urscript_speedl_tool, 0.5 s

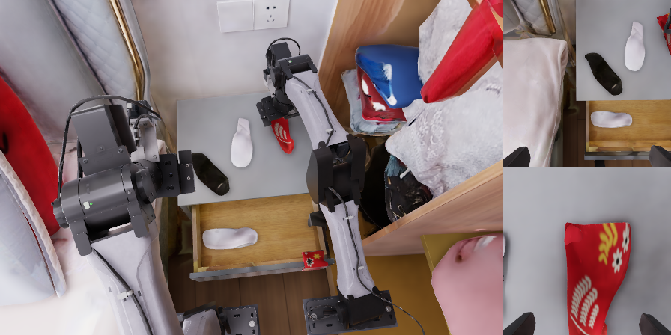R 67 785 489, -5 99 14, 94 0 35, 80. L -173 518 216, -6 86 50, 100 1 10, 92. Camera 844, -2 92 39, 100 2 0

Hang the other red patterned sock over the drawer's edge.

speedl(in_tool([-0.001, -0.002, -0.001, 0.00, 0.00, 0.00]), a=5) # right
rq_move(29) # right
speedl(in_tool([0.000, 0.000, 0.000, 0.00, 0.00, 0.00]), a=5) # left
rq_move(0) # left
